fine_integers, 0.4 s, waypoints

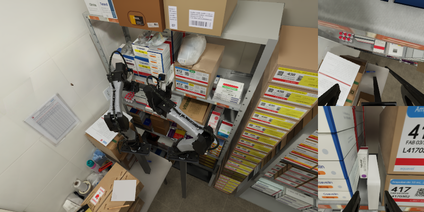R 248 -55 931, 97 -23 -9, -23 -97 0, 37. L 276 205 823, 47 0 -89, -2 -100 0, 93. Camera -449 -231 1632, 59 22 -78, 20 -97 -12
24827,-5511,93066,21918,-2608,20109,3673,27605,20510,82265,30491,-240,7527,9320

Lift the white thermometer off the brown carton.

26597,-5580,92699,22056,-2447,20098,3590,27604,20510,82265,30491,-240,7527,9320
